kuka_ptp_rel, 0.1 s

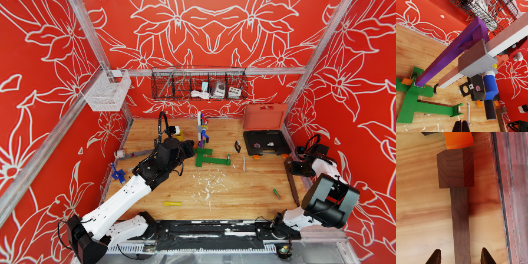R joints -33 85 55 -42 -7 -23, 269 -459 73, 32 -6 -95, -18 -98 0, 37. L joints -39 60 57 -17 -10 -46, 296 94 300, 81 -46 -36, -15 -76 63, 3. Camera -138 59 881, 65 1 -76, 0 -100 -1

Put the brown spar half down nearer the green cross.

R: PTP_REL {A1 0.06, A2 0.00, A3 0.14, A4 -0.23, A5 0.05, A6 0.09}
R: GRIP(36.0)
L: GRIP(2.0)
